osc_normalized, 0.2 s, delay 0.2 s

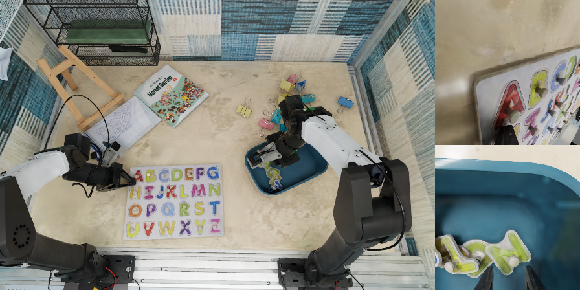R 321 -196 42, -7 28 -96, 90 44 6, 28. L 248 243 18, 3 -65 -76, 6 -76 65, 0. Camera 47 -41 791, 40 2 -92, 2 -100 -1

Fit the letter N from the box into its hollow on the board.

[0.001, 0.003, -0.025, -0.004, -0.001, -0.004, 0.40, 0.000, 0.000, 0.000, 0.000, 0.000, -0.005, 1.00]
